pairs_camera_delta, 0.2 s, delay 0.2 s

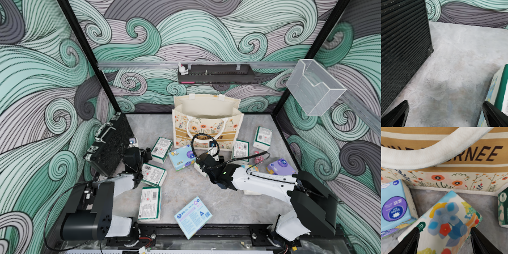R 102 159 777, -2 -21 98, 100 -3 1, 67. L -288 131 831, -23 -34 91, 97 -17 18, 94. Camera 802, 0 -65 -76

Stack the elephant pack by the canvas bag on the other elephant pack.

R: position x=-3 y=+2 z=+3 rotation rx=+0.7 ry=+0.2 rz=+0.4 grip=-1 | L: position x=+0 y=+0 z=+0
